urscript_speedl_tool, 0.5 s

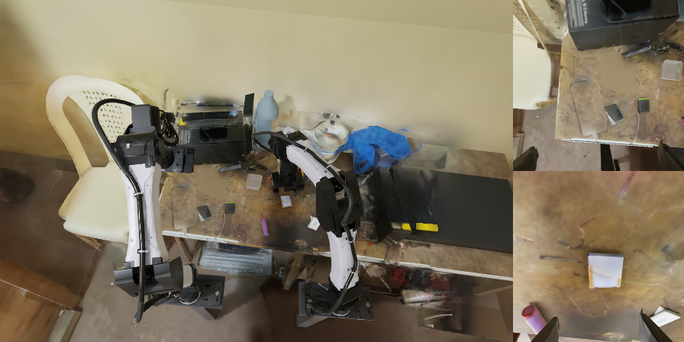R 122 906 472, 4 99 -17, 99 -1 14, 58. L -214 667 446, 3 88 48, 100 -1 -5, 92. Camera 970, 2 85 53, 100 -2 0

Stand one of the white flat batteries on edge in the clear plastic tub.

speedl(in_tool([0.012, 0.007, 0.025, -0.03, -0.01, -0.01]), a=5) # right
rq_move(95) # right
speedl(in_tool([0.000, 0.000, 0.000, 0.00, 0.00, 0.00]), a=5) # left
rq_move(0) # left
